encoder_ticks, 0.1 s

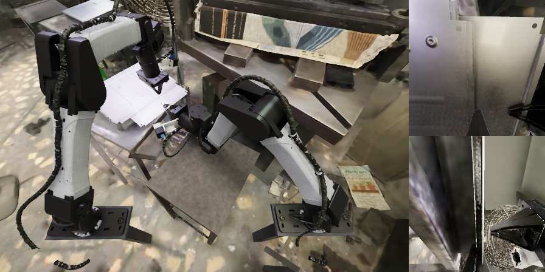R joints 48 146 69 76 0 -90, 397 134 50, 67 75 -1, 0 1 100, 2. L joints -17 134 122 -74 2 23, 448 164 84, 5 -5 -100, -65 -76 0, 0. Camera -84 -2 561, 56 -1 -83, -1 -100 1
2598,3705,2834,2911,2048,1020,2,1853,3575,3440,1201,2071,2310,0

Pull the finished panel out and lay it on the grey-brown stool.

2598,3705,2834,2911,2048,1020,0,1839,3565,3382,1259,2069,2295,0
